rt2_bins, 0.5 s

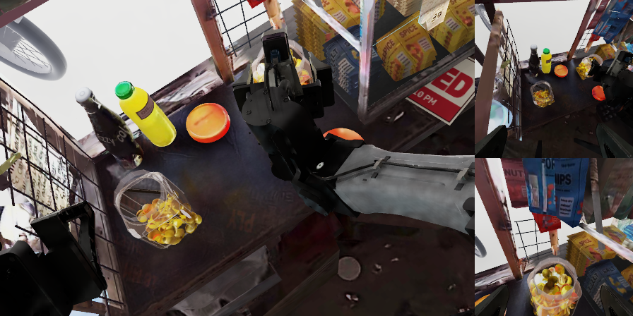R 427 -65 198, 96 -18 -20, -18 -98 1, 91. L 175 199 425, 78 -10 -62, -4 -99 11, 92. Camera 16 -8 744, 46 7 -88, -24 -95 -21

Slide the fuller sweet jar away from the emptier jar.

1 128 128 128 128 128 128 1 128 128 128 128 128 128 0
